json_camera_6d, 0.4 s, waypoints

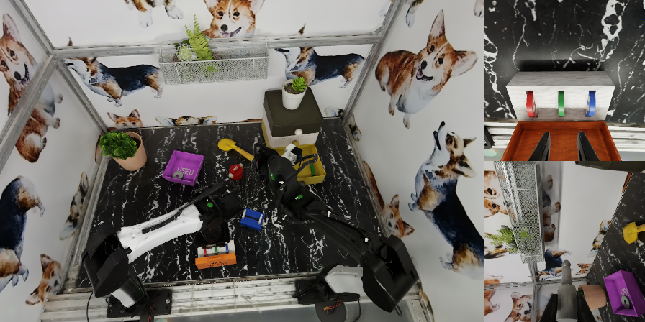R 51 -40 831, -33 -68 66, 12 66 74, 17. L -87 275 851, 3 63 77, 99 -13 7, 27. Camera 954, -1 -56 -83
{"right": {"position": [0.051, -0.040, 0.831], "rotation": [0.935, -0.328, 0.137, 0.123, 0.658, 0.743], "gripper": 0.017}, "left": {"position": [-0.087, 0.275, 0.851], "rotation": [-0.146, -0.762, 0.631, 0.989, -0.132, 0.070], "gripper": 0.027}}

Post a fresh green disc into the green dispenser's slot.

{"right": {"position": [0.051, -0.040, 0.831], "rotation": [0.935, -0.328, 0.136, 0.123, 0.659, 0.742], "gripper": 0.003}, "left": {"position": [-0.089, 0.303, 0.883], "rotation": [-0.143, -0.757, 0.638, 0.989, -0.125, 0.073], "gripper": 0.020}}
